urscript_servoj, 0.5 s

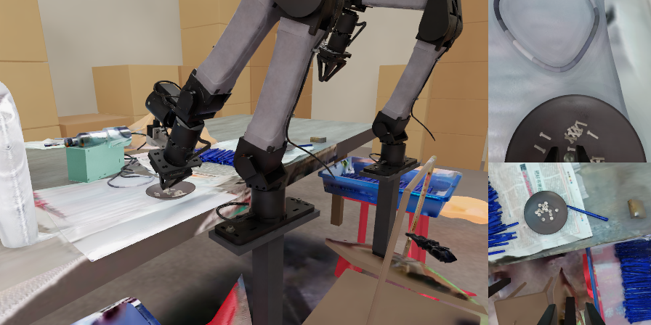R joints -3 67 81 -79 0 -1, 245 -257 261, 41 -1 -91, -2 -100 0, 24. L joints 17 69 22 -7 9 12, 269 311 32, 59 3 -81, 4 -100 -1, 15. Camera -369 628 267, 73 -63 -27, -66 -75 -2
servoj([-0.0445, 1.1754, 1.4147, -1.3786, 0.0045, -0.0232]) # right
rq_move(188) # right
servoj([0.2880, 1.2092, 0.3792, -0.1142, 0.1504, 0.2055]) # left
rq_move(214) # left

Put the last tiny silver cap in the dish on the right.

rq_move(186) # right
servoj([0.2925, 1.2217, 0.3771, -0.1269, 0.1496, 0.2040]) # left
